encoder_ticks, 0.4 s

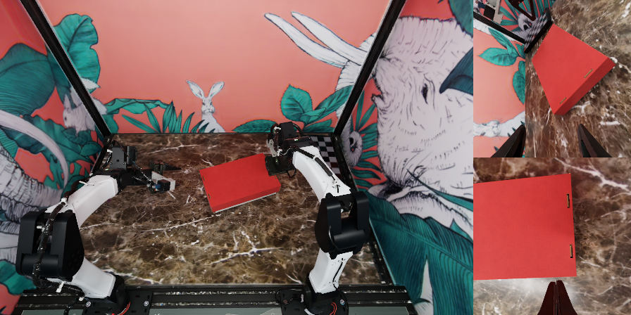R joints 12 102 89 -53 -3 -2, 412 -205 151, 37 13 -92, 27 -96 -3, 0. L joints -3 90 61 -21 55 101, 363 144 174, 32 -84 -44, -65 14 -75, 55. Camera -126 -58 870, 64 -1 -77, -1 -100 0
2190,3204,3062,1440,2012,2028,0,2014,3075,2738,1813,2674,3197,55

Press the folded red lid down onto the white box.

2183,3188,3064,1440,2031,2019,70,2014,3075,2738,1813,2674,3197,56
